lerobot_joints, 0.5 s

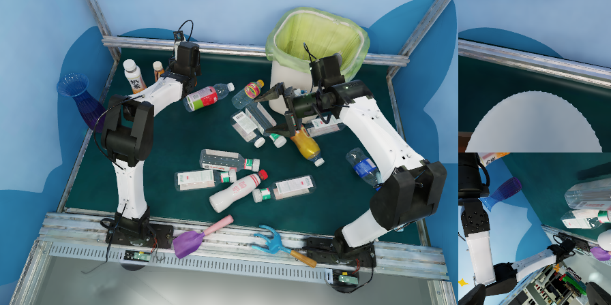R joints 23 92 85 -50 -57 68, 297 -39 259, -3 88 -47, -50 -42 -76, 89. L joints -14 117 87 0 -26 -16, 579 241 160, 86 25 -45, 29 -96 1, 52. Camera -148 26 890, 46 3 -89, 8 -100 1
{"right_j1.pos": 22.5, "right_j2.pos": 92.0, "right_j3.pos": 85.2, "right_j4.pos": -50.0, "right_j5.pos": -56.6, "right_j6.pos": 68.0, "right_grip.pos": 98, "left_j1.pos": -14.0, "left_j2.pos": 116.9, "left_j3.pos": 86.6, "left_j4.pos": 0.2, "left_j5.pos": -26.2, "left_j6.pos": -16.1, "left_grip.pos": 58}

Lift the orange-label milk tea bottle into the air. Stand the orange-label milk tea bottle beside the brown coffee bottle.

{"right_j1.pos": 22.5, "right_j2.pos": 92.0, "right_j3.pos": 85.2, "right_j4.pos": -50.0, "right_j5.pos": -56.6, "right_j6.pos": 68.0, "right_grip.pos": 100, "left_j1.pos": -13.7, "left_j2.pos": 117.5, "left_j3.pos": 85.5, "left_j4.pos": -1.2, "left_j5.pos": -27.1, "left_j6.pos": -16.6, "left_grip.pos": 41}
